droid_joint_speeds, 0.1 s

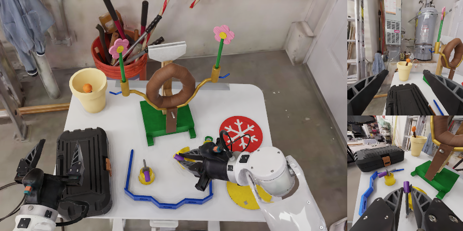R joints -94 -59 81 -111 0 28 54, 399 -63 76, 39 74 -55, 90 -44 5, 13. L joints 131 -90 -102 -131 -12 1 -14, 380 229 178, 100 -9 -2, -9 -99 8, 86. Camera 7 -15 868, 56 -3 -83, -1 -100 3

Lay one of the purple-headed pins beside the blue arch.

[0.27, 0.08, -0.26, 0.19, -0.13, -0.21, 0.55, 1.00, 0.00, 0.00, 0.00, 0.00, 0.00, 0.00, 0.00, 0.00]
